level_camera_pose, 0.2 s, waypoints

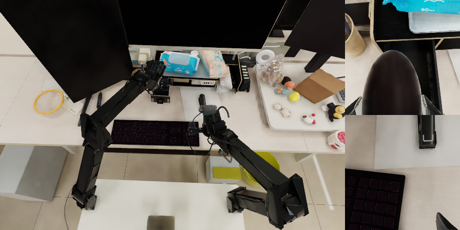R 139 800 412, -17 76 63, 99 12 12, 88. L -80 743 608, 4 78 63, 100 0 -6, 58. Camera 980, 0 86 50, 100 0 0
R535700353483576563599512512088 L480686402504578563600500494058

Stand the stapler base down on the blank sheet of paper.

R533699341481576562598515511089 L486686405502579562600501495035
